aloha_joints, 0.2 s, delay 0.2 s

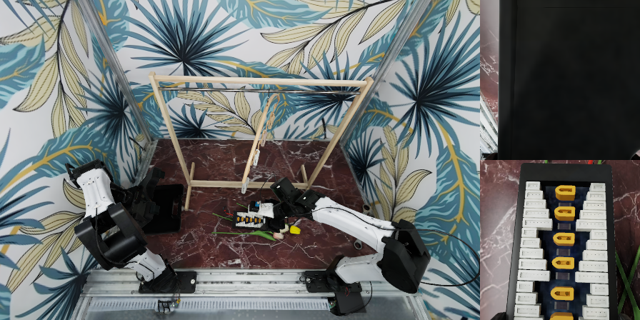R joints 42 79 52 -37 -23 -40, 194 -44 122, 3 56 -83, 100 -5 0, 68. L joints 38 92 80 -93 20 -55, 211 395 174, 0 -42 -91, 100 9 -4, 77. Camera -106 59 879, 62 -2 -78, -1 -100 2
[0.666, 1.605, 1.401, -1.621, 0.352, -0.961, 0.83, 0.731, 1.379, 0.916, -0.647, -0.400, -0.700, 0.74]

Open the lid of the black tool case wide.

[0.676, 1.632, 1.411, -1.617, 0.414, -0.961, 0.72, 0.744, 1.382, 0.909, -0.643, -0.411, -0.705, 0.62]
